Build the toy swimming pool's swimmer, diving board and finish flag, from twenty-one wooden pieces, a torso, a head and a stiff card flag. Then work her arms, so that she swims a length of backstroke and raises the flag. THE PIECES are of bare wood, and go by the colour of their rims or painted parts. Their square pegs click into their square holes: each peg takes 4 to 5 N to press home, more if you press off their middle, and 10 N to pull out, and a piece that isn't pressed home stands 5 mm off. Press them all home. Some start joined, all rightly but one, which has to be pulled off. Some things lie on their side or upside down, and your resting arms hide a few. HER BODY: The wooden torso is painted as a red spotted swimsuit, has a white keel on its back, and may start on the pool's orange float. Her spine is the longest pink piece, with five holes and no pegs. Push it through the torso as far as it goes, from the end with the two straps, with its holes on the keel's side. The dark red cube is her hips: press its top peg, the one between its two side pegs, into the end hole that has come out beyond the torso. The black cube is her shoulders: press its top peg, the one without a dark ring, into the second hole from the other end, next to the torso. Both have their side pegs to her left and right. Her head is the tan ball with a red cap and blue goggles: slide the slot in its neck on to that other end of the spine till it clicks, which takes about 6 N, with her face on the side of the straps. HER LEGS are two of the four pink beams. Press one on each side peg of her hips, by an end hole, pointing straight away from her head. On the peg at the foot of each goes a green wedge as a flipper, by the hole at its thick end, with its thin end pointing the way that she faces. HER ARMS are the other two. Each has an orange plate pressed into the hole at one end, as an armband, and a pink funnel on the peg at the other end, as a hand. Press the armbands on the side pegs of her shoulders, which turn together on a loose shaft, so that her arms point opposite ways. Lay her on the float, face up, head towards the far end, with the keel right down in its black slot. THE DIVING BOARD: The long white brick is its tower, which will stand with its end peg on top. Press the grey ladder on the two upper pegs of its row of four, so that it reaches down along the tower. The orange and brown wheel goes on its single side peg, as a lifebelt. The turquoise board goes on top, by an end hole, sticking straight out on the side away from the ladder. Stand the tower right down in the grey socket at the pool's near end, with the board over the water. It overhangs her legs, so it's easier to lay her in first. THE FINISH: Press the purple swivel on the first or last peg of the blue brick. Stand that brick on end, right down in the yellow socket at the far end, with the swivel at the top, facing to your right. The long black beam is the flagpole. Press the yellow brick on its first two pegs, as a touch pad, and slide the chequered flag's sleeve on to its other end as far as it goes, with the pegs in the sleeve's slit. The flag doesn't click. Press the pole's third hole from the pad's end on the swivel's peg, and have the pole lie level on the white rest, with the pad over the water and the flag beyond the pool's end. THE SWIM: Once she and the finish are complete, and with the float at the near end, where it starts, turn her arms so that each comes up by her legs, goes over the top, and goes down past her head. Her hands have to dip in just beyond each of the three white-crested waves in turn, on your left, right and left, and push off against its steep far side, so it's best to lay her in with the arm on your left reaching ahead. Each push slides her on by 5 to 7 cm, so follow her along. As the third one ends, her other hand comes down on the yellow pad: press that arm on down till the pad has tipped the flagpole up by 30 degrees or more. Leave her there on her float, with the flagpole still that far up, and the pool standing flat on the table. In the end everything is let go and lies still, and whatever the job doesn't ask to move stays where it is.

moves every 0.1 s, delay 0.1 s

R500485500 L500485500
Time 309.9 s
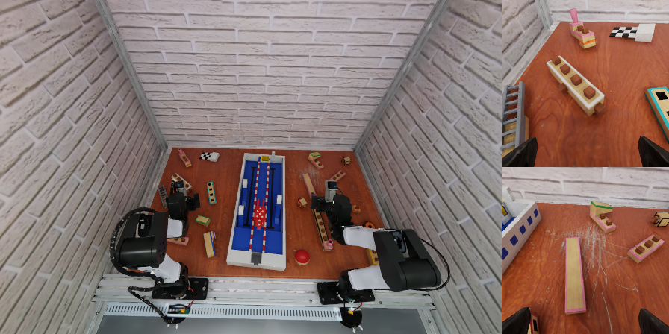C551 R580702373498539592600497504091 L421709375479548585598506520092

R500469500 L500469501
R505456508497501499500 L505455510497501499500
R511449517493501498500 L510448519495503498500
R519463519484502497500 L518460521486505496500
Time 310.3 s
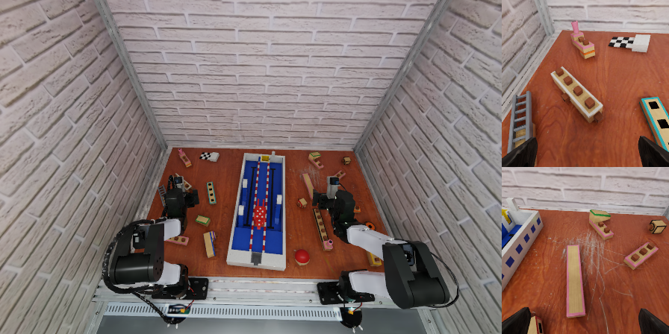C551 R581688376499538592600497502091 L422695379480546587598505519092

R525480513476502496500 L523476515478506495500
R526489502471501496500 L527481504474506494500
R526494495468499497500 L528482496472506494500
R525492484467499499500 L529483485470506494500
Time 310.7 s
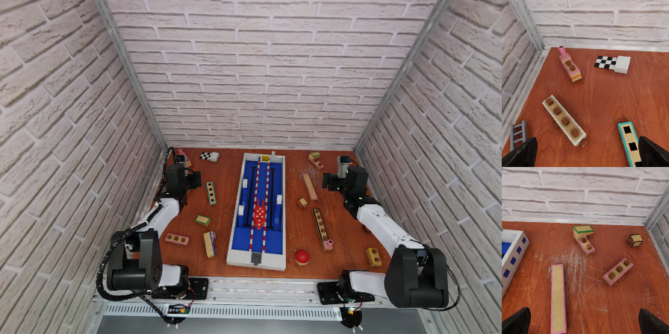C551 R591675383505553585600494498091 L429680387487558581599504512092

R523489476467498500500 L528481477470505495500
R520486466468498502500 L527479466470505496500
R517485459469498503500 L526476458470505496500
R512489455471498504500 L521480453472504497500
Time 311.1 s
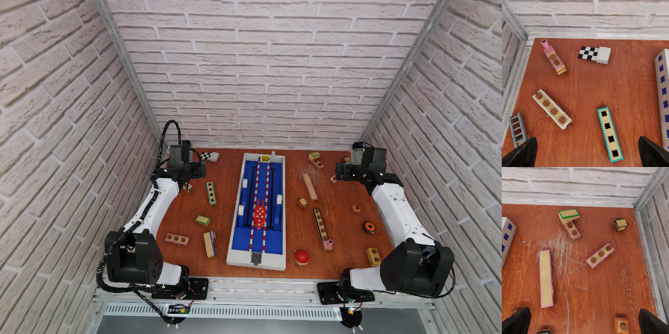C551 R601665379507572570600494496091 L438667384494574567600503505092

R508491455474498505500 L517484452474503497500
R503496458477498506500 L512491454477502498500
R501497463481498506500 L509494458480502499500
R499498469484498505500 L507496465484501499500
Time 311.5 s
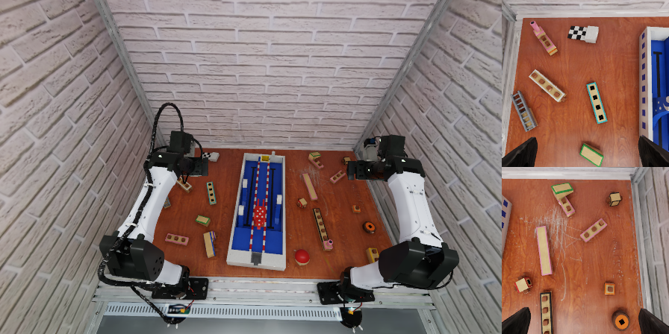C551 R604659369505583555600497496091 L443659374498584554600502501092

R498497474487498504500 L506495470487501499500
R497497479490498504500 L505496476489501499500
R497497482492498504500 L504496480491501499500
R497498486494498503500 L503497484493500499500
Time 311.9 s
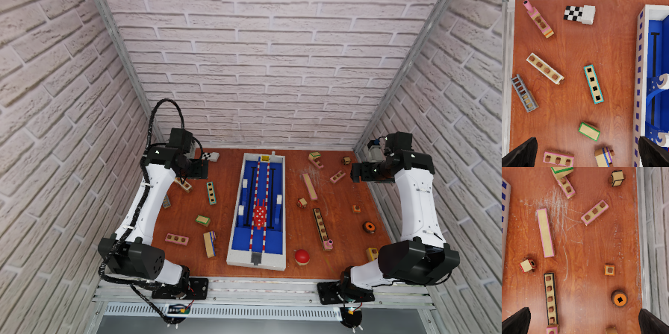C551 R605657363502588547600499496091 L444657368498589546600502500092

R497498489495498503500 L503497487494500500500
R497498491496498502500 L503497489495500500500
R498498493496498502500 L503496491496500500500
R498498495497498502500 L501498492497500499500
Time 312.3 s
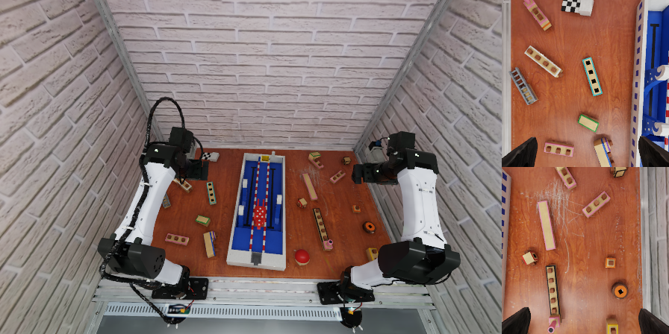C551 R604656360501590545600500496091 L444656365499590543600502499092

R498499496498498502500 L501498494
R498500497 L501499495
R498500498 L501499496
R498500498 L501498497
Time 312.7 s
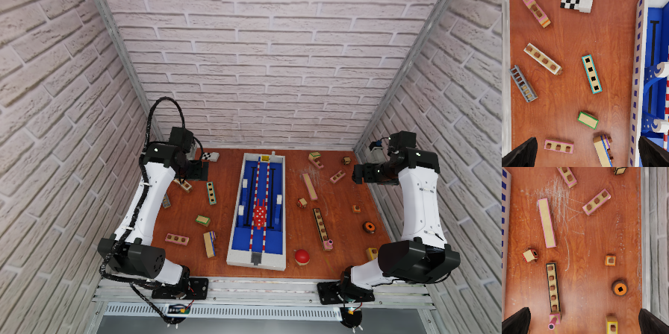C551 R605656360501590544600501497091 L444656365499591542600502499092

R498500498 L500498497
R498500498 L500498497
R498500498 L501498497
R498500498 L501498497
R498500498 L501498497
L500498497
L500498497
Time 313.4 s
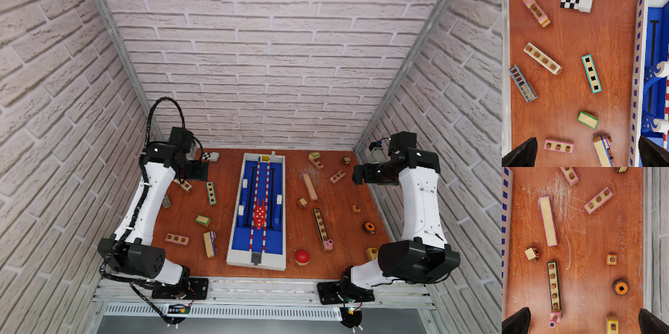C551 R604656359499590543600502498091 L445656365499591542600502499092

L500498497
L501498497
L501498497
L501498497
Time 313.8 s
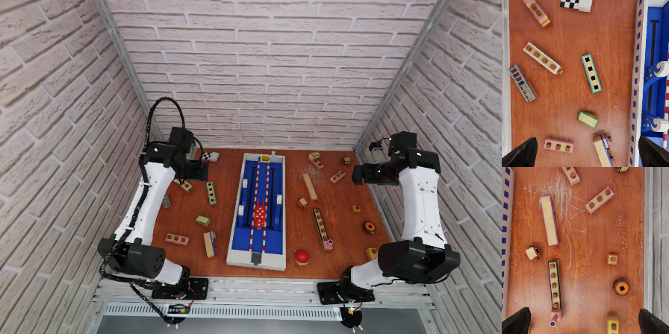C551 R604656359499590543600502498091 L445656364499591541600502499092

L500498498
L500498498
L500498498
L501498499
L501498498
L501498499
L500498499
L500498499
L500498498
R496507494497493497500 L501498498
R491514487495486494500 L501498498
R485525477491477491500 L500498498
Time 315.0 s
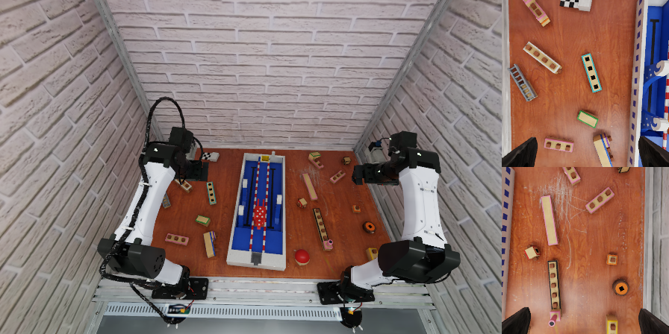C551 R604657359499591542600501502091 L445656364499591541600502499092

R481532469489470488500 L500498498
R479530466490465486500 L500498499
R480527465491464485500 L501498499
R482528465491463484500 L501498499
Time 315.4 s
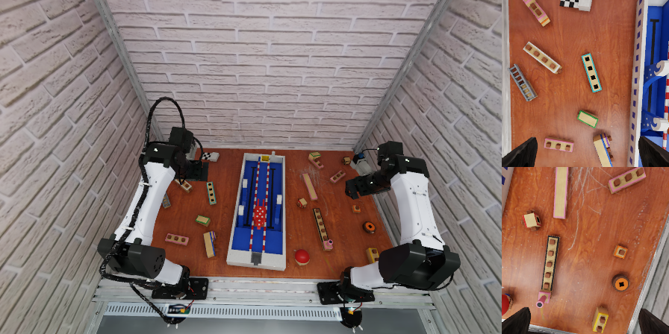C551 R597668350496596529594495533091 L445656364499591541600502499092

R482529466490463484500 L500498498
R483531466490463484460 L500499498
R484530467490464484460
R486531466490464484468
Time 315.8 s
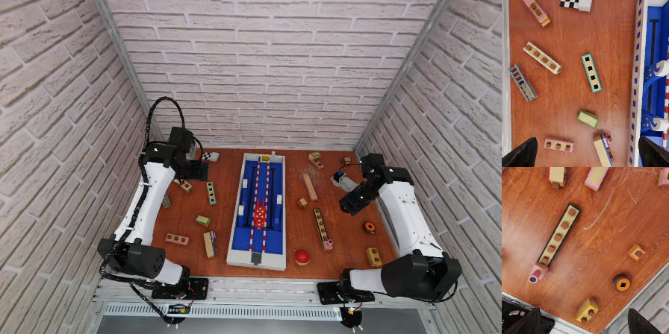C551 R590678340499599516575491566052 L445656364499591541600502499092

R487530468491464484489 L500499498
R487530468491464484494 L500499498
R487530468491464484500
R488529469491465485500
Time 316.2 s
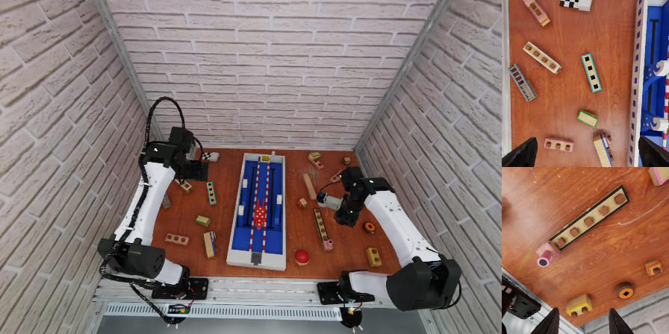C551 R583688330507600505543492590042 L445656364499591541600502499092

R490529470492467485500
R493525474493472486500
R495522478494475488500
R499518483496481490500
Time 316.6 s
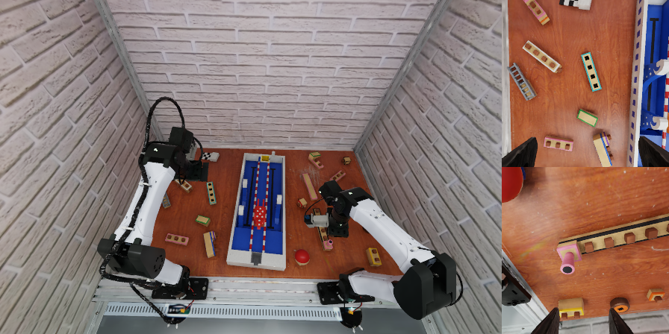C551 R578696322517599500512498599042 L445656364499591541600501499092

R501517486497485491500
R504515489498490493500
R505514490498492494500
R506513492499495495500
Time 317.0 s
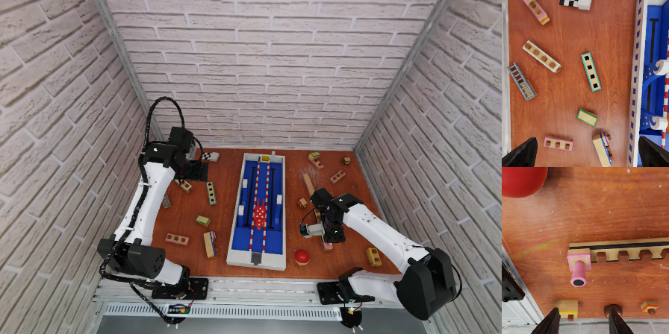C551 R577700320521598500500500600042 L445656364499591541600501499092

R506513493499496496500
R506511494499497496500
R507510495499497496500
R507509495499498496500
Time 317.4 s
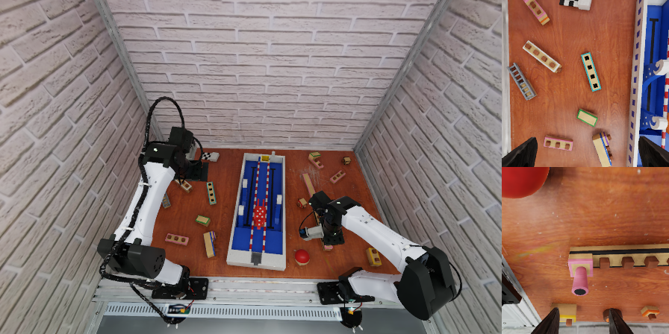C551 R577703320522598500498500600042 L445656364499591541600501499092

R507509494499498496500
R507508494498498496500
R507506493498498496500
R507505493498499496500
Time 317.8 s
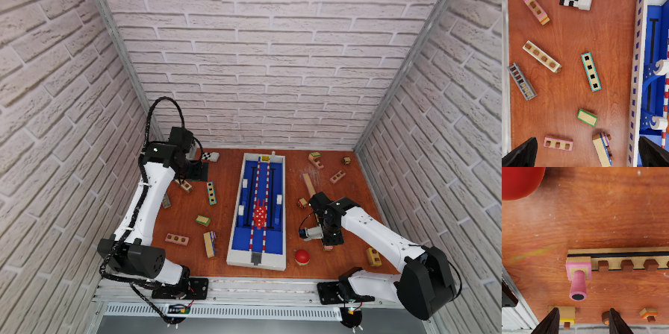C551 R577704320521598501497499600042 L445656364499591541600501499092

R508505493498499496500
R508505492498499496500
R508504492498499496500
R508504492498499496500
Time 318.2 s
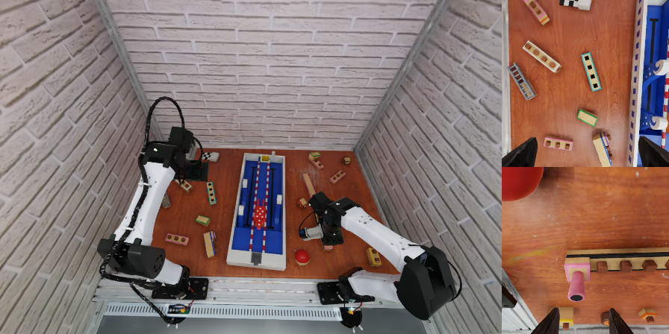C551 R577704320521598501497499600042 L445656364499591541600501499092

R508504492498499496500
R508504492498499496500
R507504492498499496500
R507504492498499496500
R507504492498499496500
R508504492498499496500
R508504492498499496500
R507503493498499496500
R506501495499499497500
R505501495499499497500
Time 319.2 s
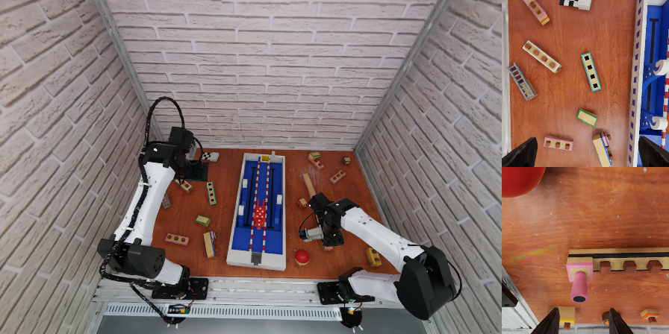C551 R577705319523597501496500600042 L445656364499591541600501499092

R505501495499499497500
R505502495499499497500
R505502494498499497500
R505502494498499497500
R505502494498499497500
R505502494498499497500
R505502494498499497500
R504501495
R503501496
R502500496
R502500497
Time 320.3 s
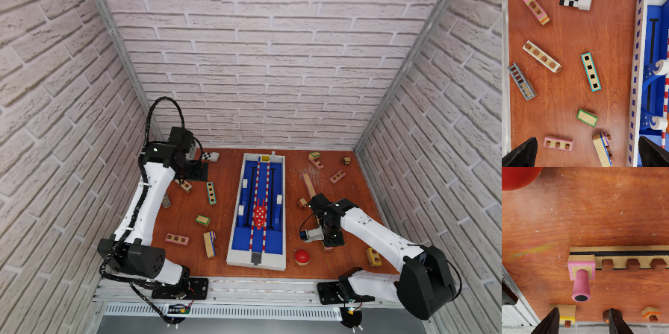C551 R578705319524597500496500600042 L445656364499591541600501499092

R501500497
R503507497
R504512497
R504516497499499498500
R502511501
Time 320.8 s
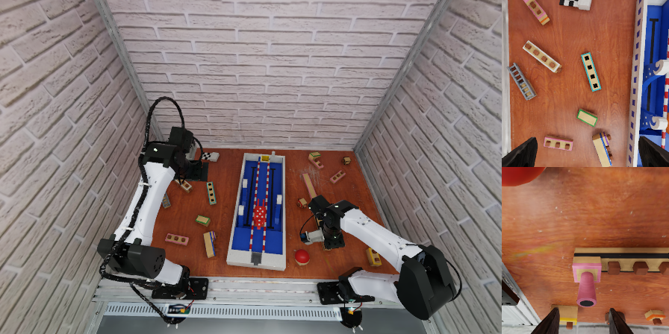C551 R579708317526597498495503600042 L445656364499591541600501499092

R501509504
R500508505
R501510504
R501510503
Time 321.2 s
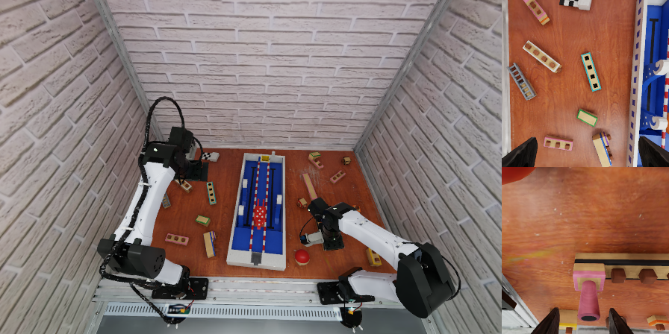C551 R580711317527596499495503600042 L445656364499591541600501499092

R501510503
R501509504
R501506504
R501503504
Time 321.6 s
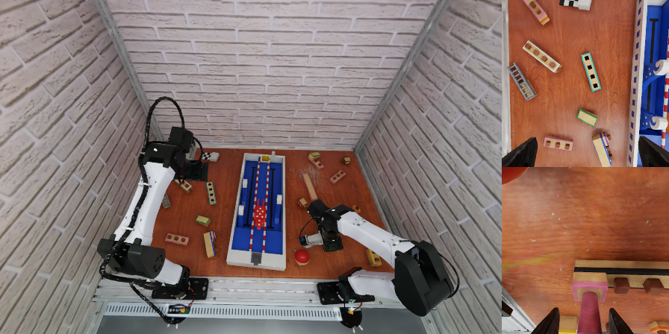C551 R580713317527596499494503600042 L445656364499591541600501499092

R500501503
R500501502
R501501502
R501501502
R501501502
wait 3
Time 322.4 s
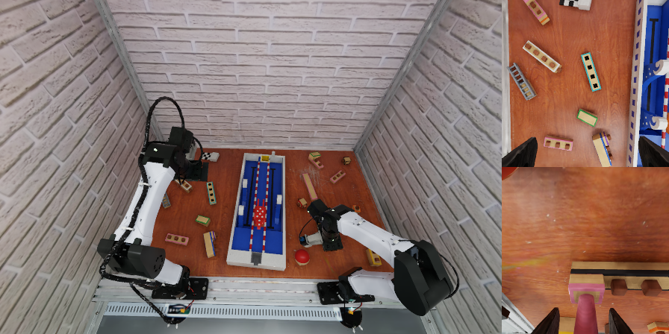C551 R580714318526596500494502600042 L445656364499591541600501499092

R500501500500500500460
R500500500500500500460
R500500500500500500481
R500500499500500500484
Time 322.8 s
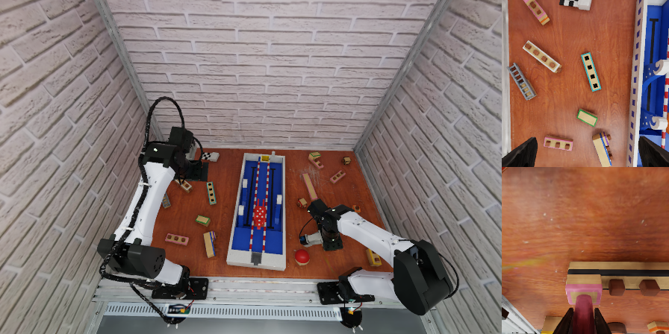C551 R580714318527596500494502600017 L445656364499591541600501499092

R500500499500500500484
R500500499500500500484
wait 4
R499485500 L514503513507501501500
R499469500 L528506526514501502500
R489458505502503507490 L549509535523501500500
R479453510505505514490 L559508541529499498500
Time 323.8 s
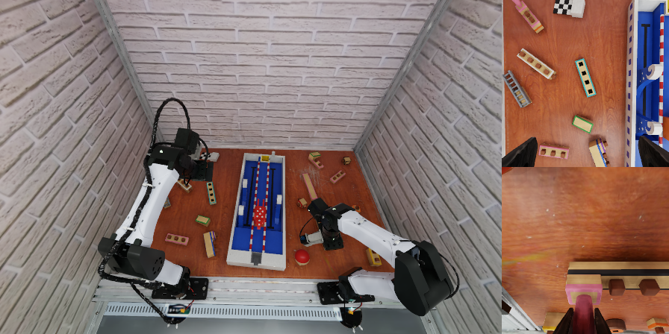C551 R580709319526596500494501600017 L454658367501588548600502494092

R464457515507508523490 L566501539535497493500
R452463517507510529490 L569492536539495488500
R444466521507510534490 L571485523540493481461
R439466524508510538490 L571478512540492475461
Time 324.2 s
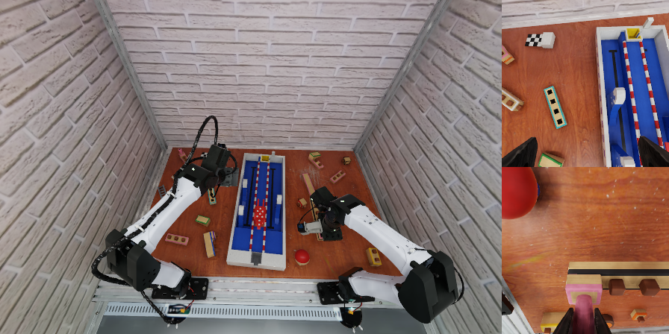C551 R569698324506600507501493600017 L478664372510572569599497488074

R435463527508508540490 L567474497537492469480
R432459531510507543490 L562471486535492464500
R431452532510505544490 L550470474531492460500
R431448532510504545490 L542470465527492456500
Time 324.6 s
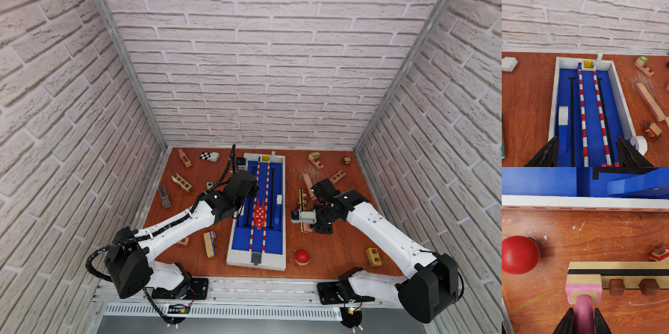C551 R554692330474596512511490599017 L502664364527544585595475483054

R433443530510501546490 L528471457522493453500
R434439528511498547490 L518471452518494451500
R437435524511494547490 L504474449513495450500
R440432519511492547490 L495477448509496450500
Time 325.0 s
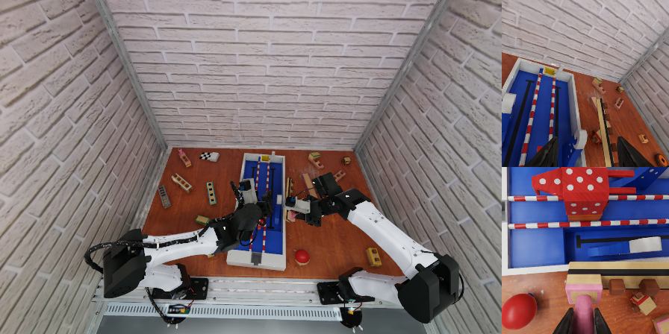C551 R538682337442580518517490598017 L512662346541517590578443475054

R446433511511488546490 L484482450504497450500
R451436504510485545490 L476486452500498451500
R460441497511482542490 L470489460497498455500
R466442493512481539490 L469492467495498459500
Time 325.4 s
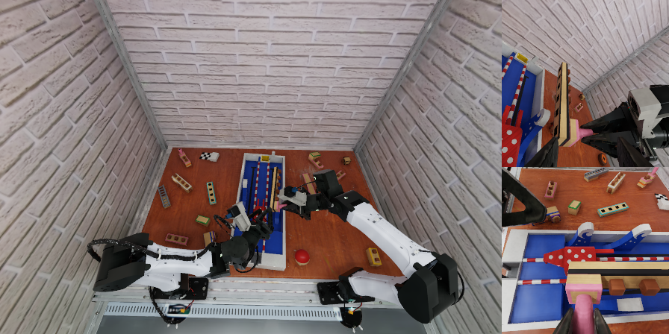C551 R525672339417553515512491599017 L510660328548497588547417472054

R474449490512481534490 L472494480494498467500
R480453488512482529490 L476497488494498474500
R486460488512484524490 L482498495496499482500
R490466489511485520490 L487500497497499488500
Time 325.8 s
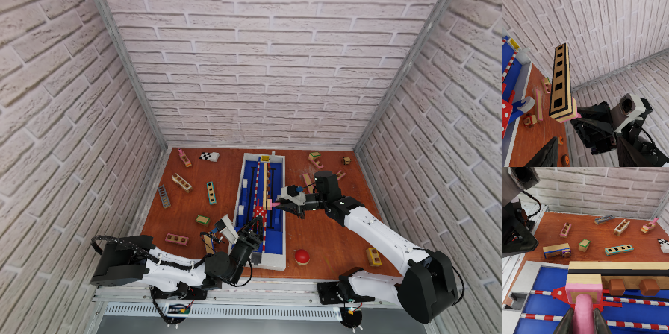C551 R519666337405531506502488599017 L503658322545489589522405477054

R493472491510487517490 L491503499498500493500
R495476492509489514490 L494504500498500496500
R496481493507491512490 L496506502
R496484494506492510490 L498506505
